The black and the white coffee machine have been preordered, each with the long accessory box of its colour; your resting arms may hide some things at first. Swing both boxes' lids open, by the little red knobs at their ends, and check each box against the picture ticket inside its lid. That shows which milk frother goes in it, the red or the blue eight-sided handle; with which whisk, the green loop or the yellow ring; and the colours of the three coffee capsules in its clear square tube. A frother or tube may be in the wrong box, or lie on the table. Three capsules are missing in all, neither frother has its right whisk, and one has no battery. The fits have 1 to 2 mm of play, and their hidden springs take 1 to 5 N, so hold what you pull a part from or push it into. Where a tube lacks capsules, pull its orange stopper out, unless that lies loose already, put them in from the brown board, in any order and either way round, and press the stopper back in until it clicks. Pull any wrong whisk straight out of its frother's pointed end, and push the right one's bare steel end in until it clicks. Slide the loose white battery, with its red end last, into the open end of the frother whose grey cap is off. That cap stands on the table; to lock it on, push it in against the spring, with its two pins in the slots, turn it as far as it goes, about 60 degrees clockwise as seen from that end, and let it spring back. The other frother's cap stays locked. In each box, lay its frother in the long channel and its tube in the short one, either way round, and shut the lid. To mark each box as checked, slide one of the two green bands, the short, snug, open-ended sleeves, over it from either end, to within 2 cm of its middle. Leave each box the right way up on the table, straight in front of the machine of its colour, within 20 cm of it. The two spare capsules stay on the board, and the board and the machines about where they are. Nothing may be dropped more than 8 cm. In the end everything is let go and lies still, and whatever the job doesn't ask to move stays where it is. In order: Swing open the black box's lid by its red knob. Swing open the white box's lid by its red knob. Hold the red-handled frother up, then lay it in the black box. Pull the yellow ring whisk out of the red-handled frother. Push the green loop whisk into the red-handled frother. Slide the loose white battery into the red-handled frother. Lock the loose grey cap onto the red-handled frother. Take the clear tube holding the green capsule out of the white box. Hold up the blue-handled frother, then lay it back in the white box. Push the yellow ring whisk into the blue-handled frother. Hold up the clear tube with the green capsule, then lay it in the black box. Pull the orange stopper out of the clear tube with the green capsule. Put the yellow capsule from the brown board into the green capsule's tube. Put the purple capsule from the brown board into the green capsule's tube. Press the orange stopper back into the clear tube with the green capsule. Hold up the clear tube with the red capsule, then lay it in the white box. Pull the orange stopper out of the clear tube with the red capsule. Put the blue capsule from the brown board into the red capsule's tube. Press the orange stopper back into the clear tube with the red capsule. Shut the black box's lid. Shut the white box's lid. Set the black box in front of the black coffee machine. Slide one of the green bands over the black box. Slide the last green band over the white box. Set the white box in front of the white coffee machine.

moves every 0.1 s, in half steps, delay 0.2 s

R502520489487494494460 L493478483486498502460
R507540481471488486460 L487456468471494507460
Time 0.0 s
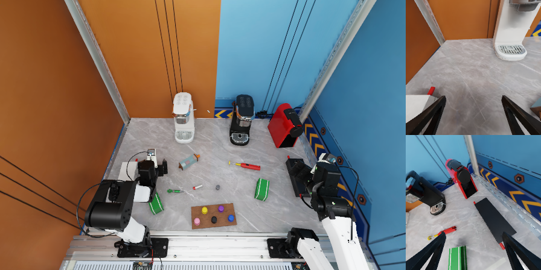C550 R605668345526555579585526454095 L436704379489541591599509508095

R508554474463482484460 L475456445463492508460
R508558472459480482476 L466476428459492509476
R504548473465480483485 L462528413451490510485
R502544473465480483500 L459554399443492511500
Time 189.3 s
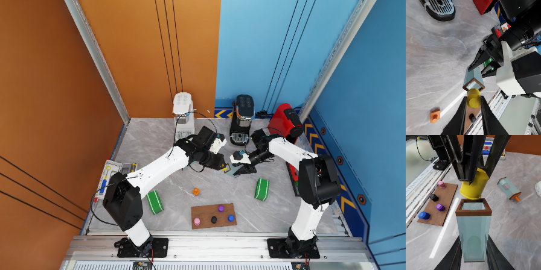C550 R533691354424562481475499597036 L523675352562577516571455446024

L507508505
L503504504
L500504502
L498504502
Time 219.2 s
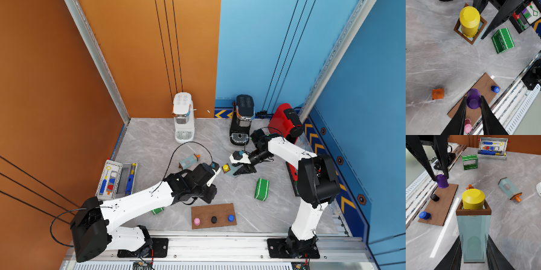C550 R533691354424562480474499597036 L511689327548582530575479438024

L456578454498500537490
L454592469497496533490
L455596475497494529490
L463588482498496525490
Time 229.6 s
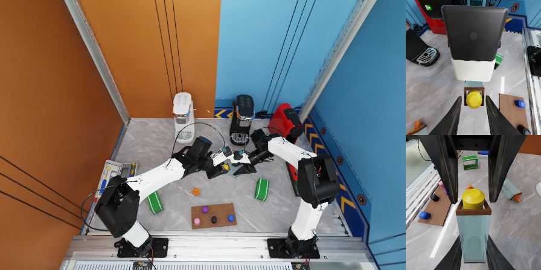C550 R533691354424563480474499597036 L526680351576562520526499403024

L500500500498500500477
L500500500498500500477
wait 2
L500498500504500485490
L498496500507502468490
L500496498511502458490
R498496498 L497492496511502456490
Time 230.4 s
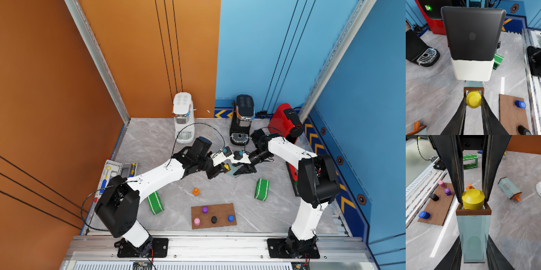C550 R534692354425564481475500597036 L526680351579558521526500403024

R498496498 L497492496508500462490
R498496498 L497494496505500467490
R496496499 L499496496502500477490
R496496499 L499498496501500484490
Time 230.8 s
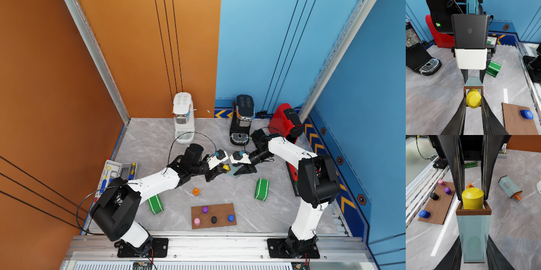C550 R534692354425564481475500597036 L526680351589540524525501403024

R498496498 L500498498501502492490
L502500498499502494490
hold
hold
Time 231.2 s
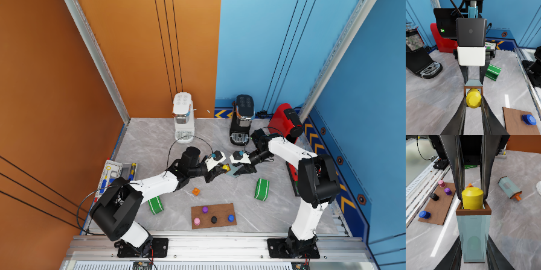C550 R534691354425563481475500597036 L526680351591534525526501403024

L499502496
L499504496
L499504496
L499504496
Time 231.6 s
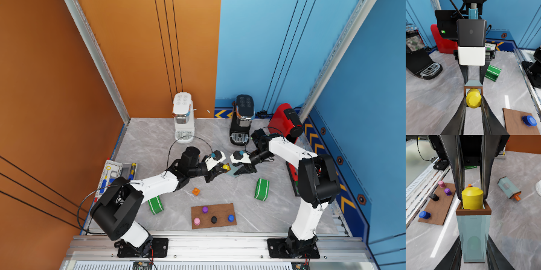C550 R534691354424562481475500597036 L526680351591533524526501403024

L500504498
L500504498
L498504498
L498504498
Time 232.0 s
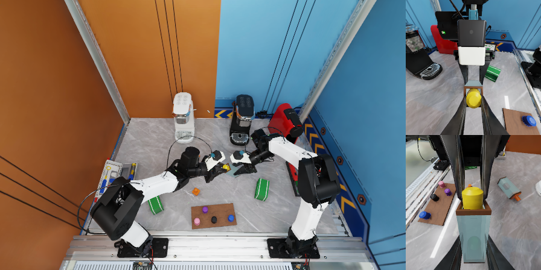C550 R534691354424562481475500597036 L526680351591533524525500403024

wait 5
L498502500498500502522
L498502500498500502522
L500502500500500502519
hold
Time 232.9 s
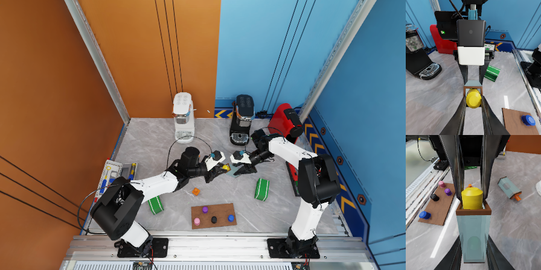C550 R533691354424562481475499597036 L525681350591534522524498403044

R504510501 L501492506
R507514503499502494490 L501492508
R507512503499502494490 L501492508
R507512503497502494490 L501492506
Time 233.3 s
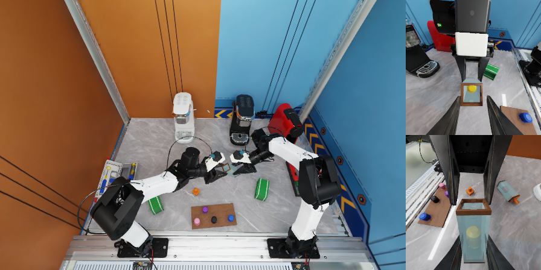C550 R533690354423561481475498597036 L525681350591535522524498403045

R507512503497502494490 L480484501
R507512503 L458476493
R506512501 L441480475499492504500
R504510501 L436482454492488511500
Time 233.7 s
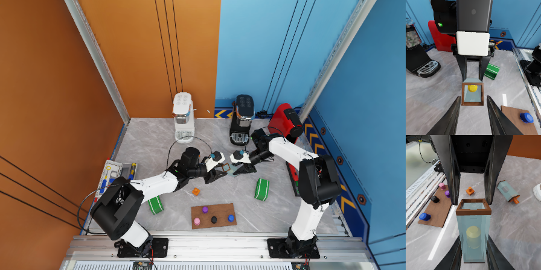C550 R533690354423561481475498597036 L523682350590536524526499404045

R504510499 L452502439485482523500
R502508500 L461530435477474532500
R500506500 L467556432470470539500
R500504500 L460570438466464542500
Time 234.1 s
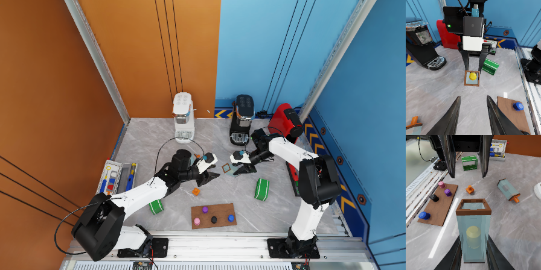C550 R533691354424562481475498597036 L516678344586541530533499406045

L452570443467458544500
L450564443469456544500
L448560443471454543500
L449554445472454543500
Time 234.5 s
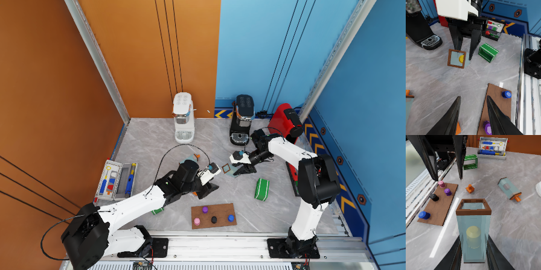C550 R533691354424563481475499597036 L513689331569565532548493412045

L450546451474452541500
L455534459477454536500
L461522474484462527500
L465526483488468524500
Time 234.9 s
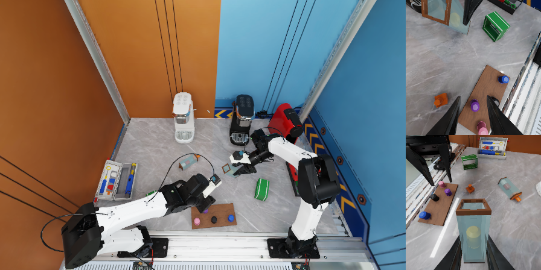C550 R533691354424563481475500597036 L508697322549581533562494422045

L472524488491472520500
L480522491492478515500
L487516492494482511500
L489508496497484507500
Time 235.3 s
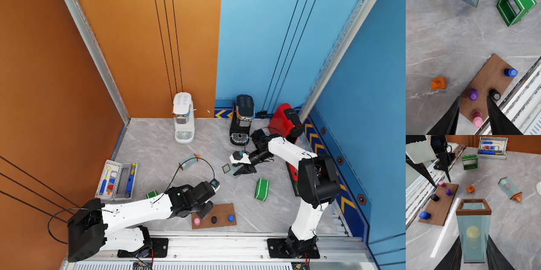C550 R533691354425563480475500597036 L505702319537587532570497429045

L493506495497486507500
L493506495497488507500
L491508493497490509500
L493506495497490509500
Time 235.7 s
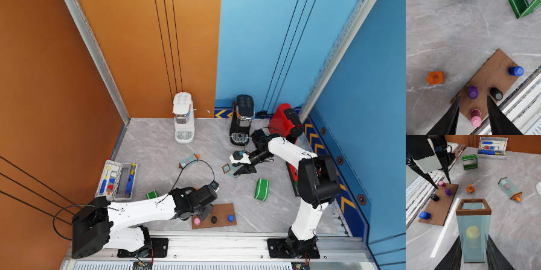C550 R533691354424563481475500597036 L504705318533589532574497432045

L493500497499492506500
L496496501501492504500
L496490503502494502500
L498488502
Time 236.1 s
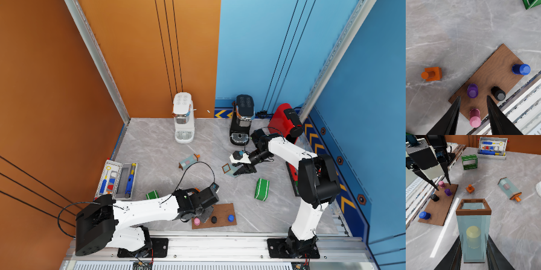C550 R533691354424563481475499597036 L503707317529590531575498434045

L498490502
L498490502
L498490502
L498492502
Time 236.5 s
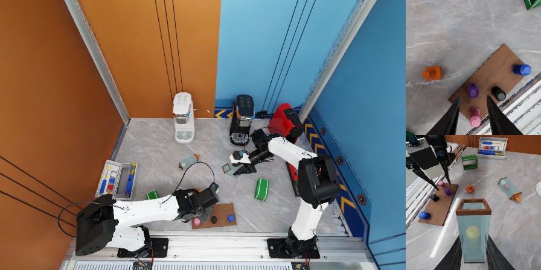C550 R533691354424563481475499597036 L503707317528590532576499435045

L498496500
hold
hold
hold
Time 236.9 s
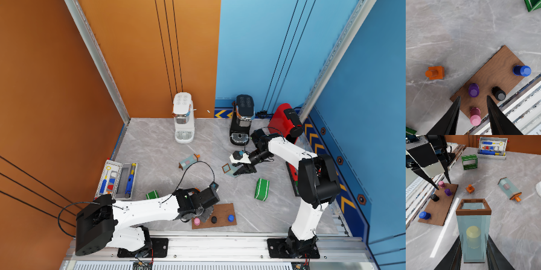C550 R533691354424563481475499597036 L503706317527590533577500436045

hold
L500508502
L498520502
L498520502
L498528500
L498532500
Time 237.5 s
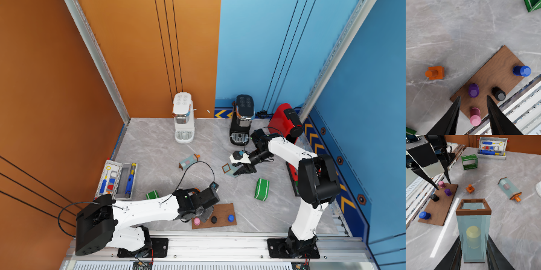C550 R533691354424563481475499597036 L503707317528590533577499436045

L498536500
L496532501
L496530501
L498530500
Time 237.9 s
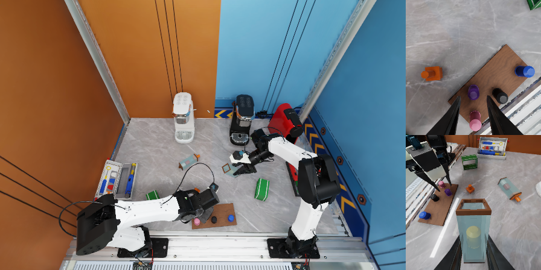C550 R533691354424563481475499597036 L503709317528590533577499436045

L496534501
L494536501
L496528501
L496522501
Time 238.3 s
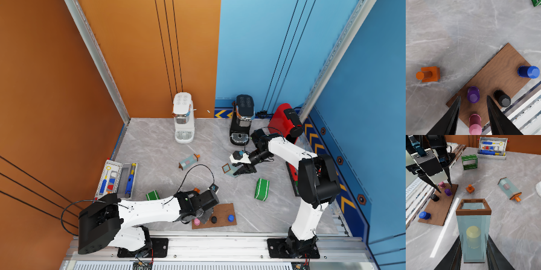C550 R533691354424563481475499597036 L503712317528590533577499436045

L496518501
L494518499
L492520499
L492520499
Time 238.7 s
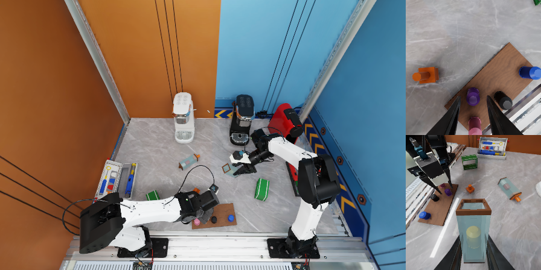C550 R533691354424563481475499597036 L503712317529590533577499436045

L494516499
L498508498
hold
hold
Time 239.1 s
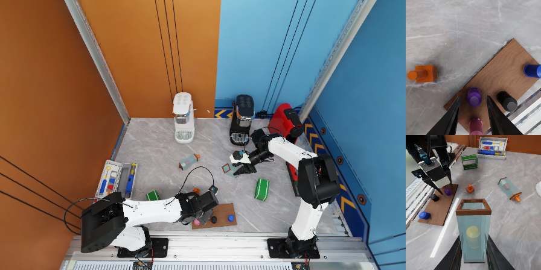C550 R533691354424563481475499597036 L502714317528590533577500436045

hold
L500500500498502500460
L500500500498502500460
L500500500498500500476
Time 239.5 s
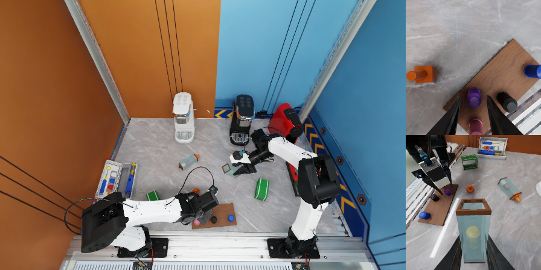C550 R533691354424563481475499597036 L503714317528590533577499436024

L500500498498500500477
L500500498498500500477
L500500498498500500477
hold
hold
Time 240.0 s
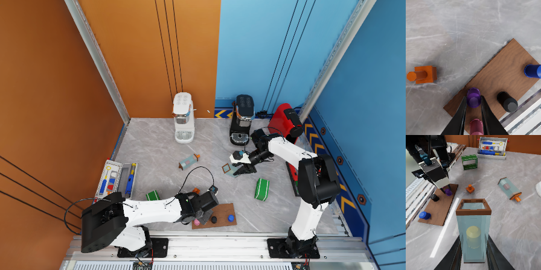C550 R533691354424563481475499597036 L503714317528590533576499435024

L500472500
L500444500
L504406510499500494490
L509378521498500488490
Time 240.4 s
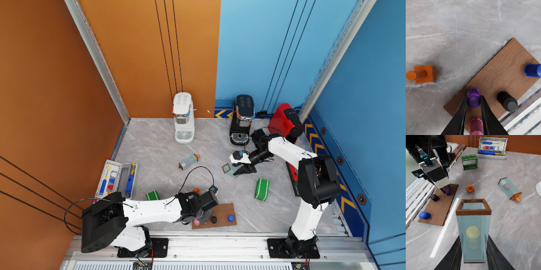C550 R533691354424563481475499597036 L502711317527591531576500436024

L515372542493498481490
L517380554488500478490
L523394565481500473490
L529404568479504469490
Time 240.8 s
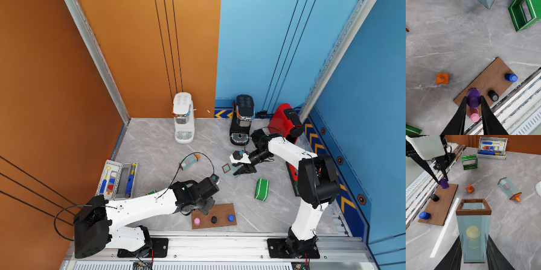C550 R533691354424563481475499597036 L506693325535588532579491439024

L540410571478506465490
L546410570478508463490
L552408569478508461490
L558408570479508459490
